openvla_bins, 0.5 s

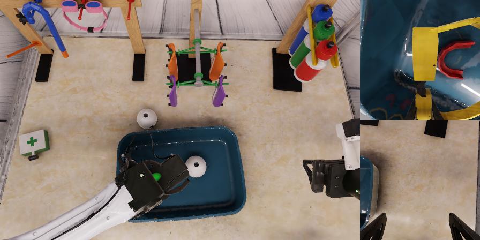R 327 96 536, -5 -20 98, 100 -7 3, 87. L -93 213 652, -10 38 92, 85 -45 28, 16. Camera 754, 0 -34 -94

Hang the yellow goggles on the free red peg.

128 128 128 128 128 128 240 131 112 115 138 132 146 0
